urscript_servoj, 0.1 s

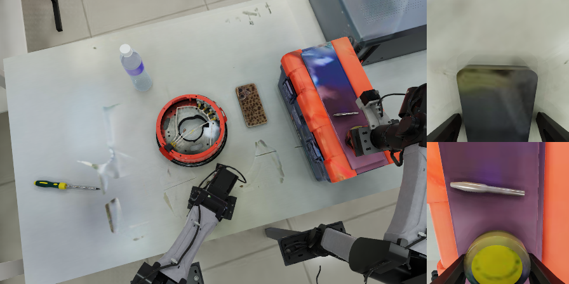R joints -36 84 85 -79 -8 -34, 248 -379 204, 25 0 -97, -2 -100 0, 66. L joints -45 92 50 -41 -1 -15, 201 38 14, 9 -6 -99, -50 -87 0, 86. Camera 153 49 949, 24 -7 -97, -26 -97 0
servoj([-0.6345, 1.4628, 1.4825, -1.3743, -0.1354, -0.5984]) # right
rq_move(71) # right
servoj([-0.7865, 1.6126, 0.8689, -0.7094, -0.0096, -0.2662]) # left
rq_move(15) # left

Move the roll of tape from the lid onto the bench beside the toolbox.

rq_move(184) # right
servoj([-0.7847, 1.6174, 0.8710, -0.6811, -0.0239, -0.2632]) # left
rq_move(12) # left
